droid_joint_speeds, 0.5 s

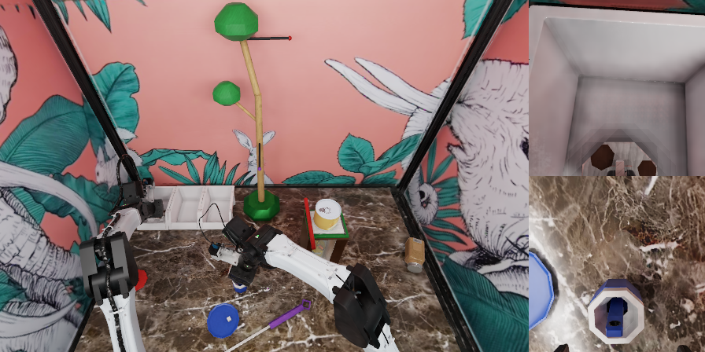R joints 50 127 114 -58 -7 -21, 310 101 99, 10 32 -94, 95 -30 0, 60. L joints 17 137 107 -19 8 9, 596 460 55, 67 6 -74, 9 -100 -1, 5. Camera -48 15 882, 70 1 -71, 0 -100 -1

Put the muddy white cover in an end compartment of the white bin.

[0.00, 0.00, 0.00, 0.00, 0.00, 0.00, 0.34, 0.00, 0.00, 0.02, -0.02, 0.01, 0.00, 1.00]
